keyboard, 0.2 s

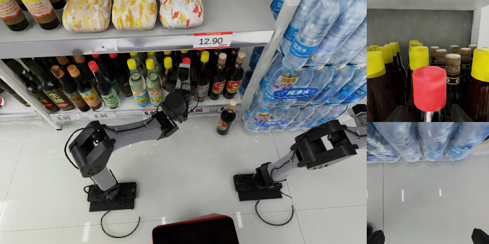R 593 699 311, -4 89 46, 100 2 5, 92. L 9 578 528, 12 -17 98, 99 2 -12, 50. Camera 787, 0 88 47, 100 0 0

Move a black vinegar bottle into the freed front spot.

-
